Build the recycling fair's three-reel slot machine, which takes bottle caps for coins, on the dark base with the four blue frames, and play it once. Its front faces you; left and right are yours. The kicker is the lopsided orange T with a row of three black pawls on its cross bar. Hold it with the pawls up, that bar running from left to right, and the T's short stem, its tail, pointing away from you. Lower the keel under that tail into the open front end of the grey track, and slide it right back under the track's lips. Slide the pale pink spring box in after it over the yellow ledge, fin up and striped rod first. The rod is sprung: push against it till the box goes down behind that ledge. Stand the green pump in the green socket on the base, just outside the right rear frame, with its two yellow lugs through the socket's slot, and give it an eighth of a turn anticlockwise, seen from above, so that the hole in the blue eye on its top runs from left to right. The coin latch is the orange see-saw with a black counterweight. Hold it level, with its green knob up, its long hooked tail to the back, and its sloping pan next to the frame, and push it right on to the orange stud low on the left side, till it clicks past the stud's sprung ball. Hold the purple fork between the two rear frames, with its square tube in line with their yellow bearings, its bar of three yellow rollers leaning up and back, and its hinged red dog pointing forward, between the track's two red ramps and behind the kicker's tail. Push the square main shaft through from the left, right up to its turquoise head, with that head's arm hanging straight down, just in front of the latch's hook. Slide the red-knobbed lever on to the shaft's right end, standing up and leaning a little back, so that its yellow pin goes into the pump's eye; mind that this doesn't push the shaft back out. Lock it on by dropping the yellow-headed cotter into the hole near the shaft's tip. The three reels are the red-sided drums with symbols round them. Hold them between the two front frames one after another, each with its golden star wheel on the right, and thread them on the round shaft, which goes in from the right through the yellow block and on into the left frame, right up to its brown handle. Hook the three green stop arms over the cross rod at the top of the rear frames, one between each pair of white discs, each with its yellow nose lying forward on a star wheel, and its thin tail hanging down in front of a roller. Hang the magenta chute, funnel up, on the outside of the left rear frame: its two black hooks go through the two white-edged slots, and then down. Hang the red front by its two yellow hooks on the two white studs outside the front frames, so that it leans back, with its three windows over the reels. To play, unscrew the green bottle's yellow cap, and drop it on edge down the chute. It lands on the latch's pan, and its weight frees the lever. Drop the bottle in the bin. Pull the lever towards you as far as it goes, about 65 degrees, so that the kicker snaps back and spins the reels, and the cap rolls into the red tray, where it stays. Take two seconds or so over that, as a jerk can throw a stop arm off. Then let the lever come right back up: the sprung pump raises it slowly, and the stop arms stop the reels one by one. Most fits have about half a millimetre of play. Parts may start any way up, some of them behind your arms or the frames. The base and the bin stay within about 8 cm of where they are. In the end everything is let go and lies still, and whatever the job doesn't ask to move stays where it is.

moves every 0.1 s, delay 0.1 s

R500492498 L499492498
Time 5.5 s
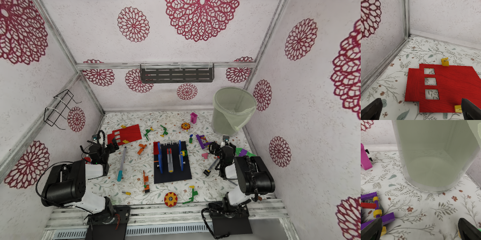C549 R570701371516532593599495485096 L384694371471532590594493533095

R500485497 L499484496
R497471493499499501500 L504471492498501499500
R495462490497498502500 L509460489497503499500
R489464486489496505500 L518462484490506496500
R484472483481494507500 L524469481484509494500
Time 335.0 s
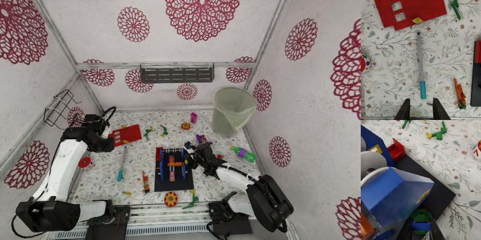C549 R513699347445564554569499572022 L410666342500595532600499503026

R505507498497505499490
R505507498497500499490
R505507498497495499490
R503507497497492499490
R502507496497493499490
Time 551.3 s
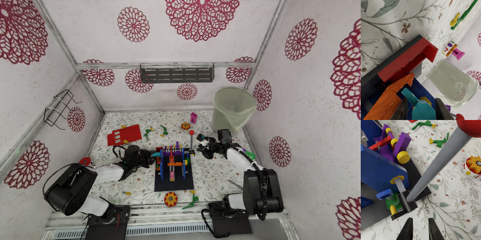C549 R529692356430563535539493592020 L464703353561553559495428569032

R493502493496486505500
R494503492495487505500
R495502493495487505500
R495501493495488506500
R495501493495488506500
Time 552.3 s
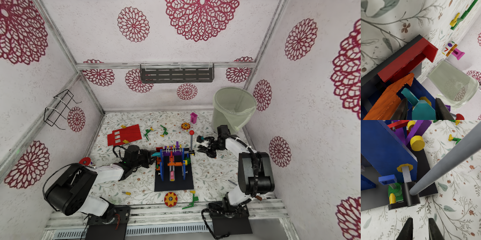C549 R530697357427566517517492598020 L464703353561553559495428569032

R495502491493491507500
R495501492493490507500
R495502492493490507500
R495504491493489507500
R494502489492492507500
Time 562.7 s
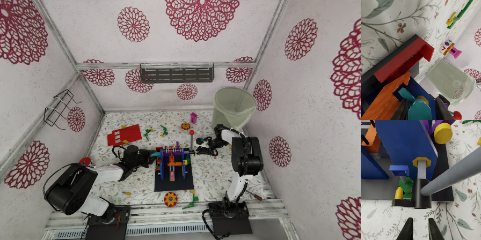C549 R529703355423563493492500600020 L464702354562550560494427568032

L499502499
L500502499
hold
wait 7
L500501499500500500468
L501501499500500500468
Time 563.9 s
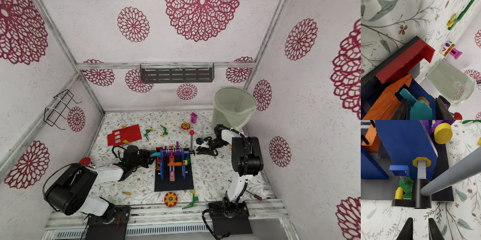C549 R529703355423563493492500600020 L463703353561551560495427568020

L501500500500500500481
L501500501500500500481
L501500501500500500481
L505500501
L507500501
L508500501
L507500501
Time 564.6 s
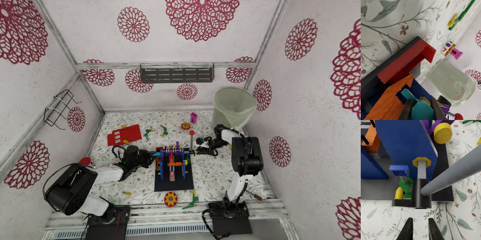C549 R529703355423563493492500600020 L463703353561551560495427568020

L506499501501500499490
L504499502503500499490
L504499501504500499490
L504499500506500499490
L505499500505500499490
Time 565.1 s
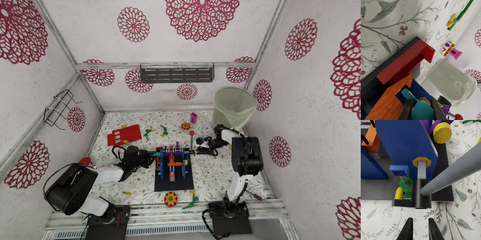C549 R529703355423563493492500600020 L463703353561550562495425566020

L505499501505501499490
L505499501503501499490
L505499501
L505499500
L505499500
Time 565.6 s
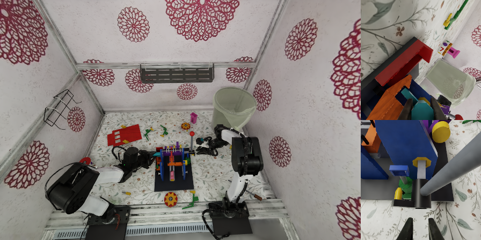C549 R529703356423563493492500600020 L463703353560548563495423564020

L506499500
L506499500
L506499500
L506499500
L506499500
L505499500
L505499500
L505499500
L506499500
L506499500
R497501500500499501500 L506499501
R494501500 L506499500
R491500499 L506499500
R490500500 L506499500
R490500499 L506499500
R490500498 L506499500
R491499498 L505499500
R490499497499500502500 L505499500
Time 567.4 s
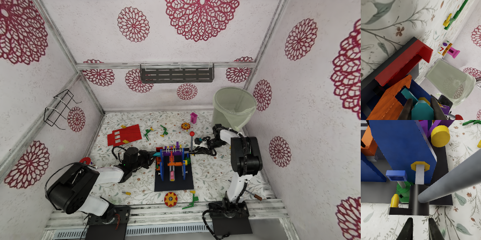C549 R526703356423563493491499600020 L463703353560548563495423564020

R490498496 L505499500
R489498496 L506499501
R488498495 L506499501
R487498494499499503500 L506499501
R486498493499499503500 L506499501
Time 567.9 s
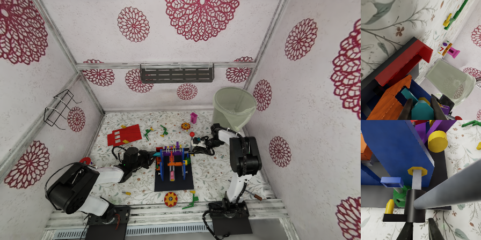C549 R524703357423564494491498600020 L463703353560548563495423563020

R488497493498499503500 L506499500
R487497493498500503500 L506499500
R487497493498500503500 L506499500
R487497493499500503500 L506499500
R500500500500500500500 L505499500
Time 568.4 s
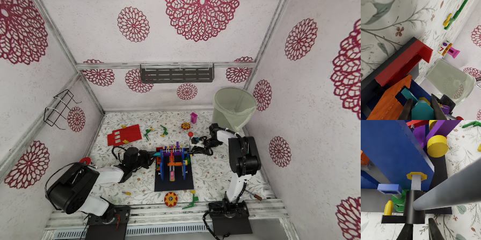C549 R522703357423564494492500600020 L463703353560548563495423563020

L505499500
L505499501
L505499501
R502500499 L505499501
R505500498499500500500 L506499501
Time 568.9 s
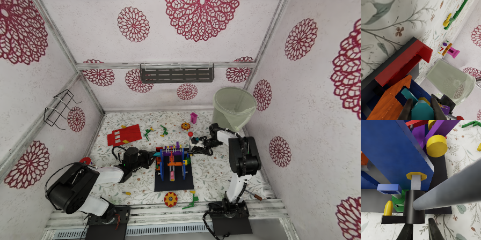C549 R522703357423564494491499600020 L463703353560548563495423563020

R506500497 L506500501
R508500495 L506499501
R509500494 L506499501
R508500494 L506499501
R505500494 L506499500
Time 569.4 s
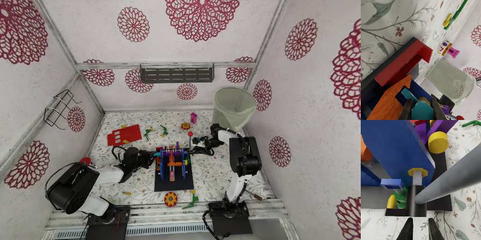C549 R524703357423564494491499600020 L463703354560548563495423563020

R502500495 L506499501
R501500495 L506499501
R501500496 L506499500
R501500496 L506499501
R501500496 L506499501
